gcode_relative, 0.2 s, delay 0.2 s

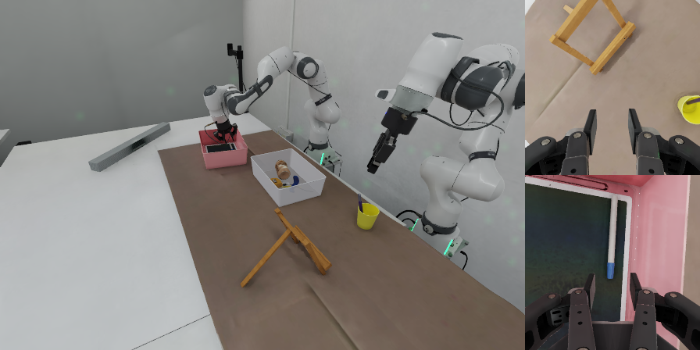R 554 -519 91, -31 -27 -91, -95 12 28, 40. L 442 383 354, 31 -7 -95, -71 -68 -19, 34. Camera 1005 826 727, -38 -76 -53, -90 44 0

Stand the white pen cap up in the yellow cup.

T1 G91 G1 X-1.5 Y-0.2 Z-5.7 A0.1 B0.2 C0.0 S39.9
T2 G91 G1 X0.0 Y0.0 Z0.0 A0.0 B0.0 C0.0 S34.8
